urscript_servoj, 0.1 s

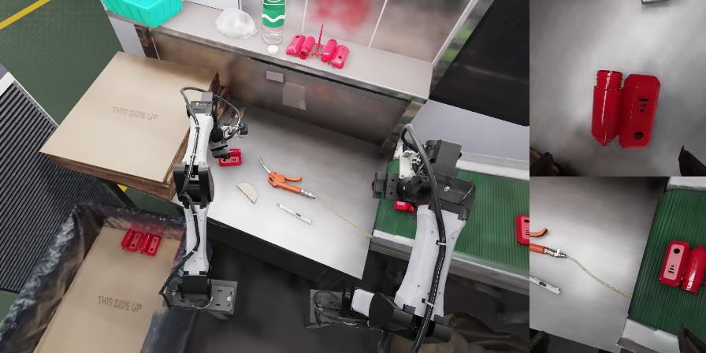R joints -14 77 100 -84 -6 -10, 276 -277 319, 52 -1 -86, -2 -100 0, 92. L joints 5 147 148 -82 15 78, 528 236 91, 18 -23 -96, -95 -29 -11, 91. Camera -106 35 962, 51 4 -86, 9 -100 2
servoj([-0.2357, 1.3364, 1.7482, -1.4593, -0.1039, -0.1791]) # right
rq_move(1) # right
servoj([0.0878, 2.5684, 2.5884, -1.4285, 0.2574, 1.3620]) # left
rq_move(3) # left

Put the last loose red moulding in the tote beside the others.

rq_move(0) # right
servoj([0.0852, 2.5647, 2.5508, -1.3998, 0.2502, 1.3577]) # left
rq_move(1) # left
